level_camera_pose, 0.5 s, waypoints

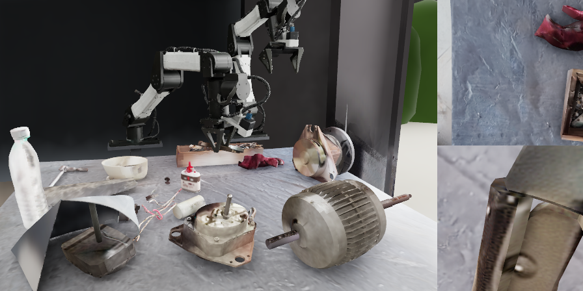R 7 271 1005, 5 100 -5, -61 -1 -79, 41. L 223 60 1244, 11 90 -43, -96 -1 -27, 94. Camera 369, 0 26 97, 100 0 0
R502568501505600495439499421041 L556515561511590457404499473094

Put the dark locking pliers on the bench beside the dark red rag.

R499589502499600500432499427018
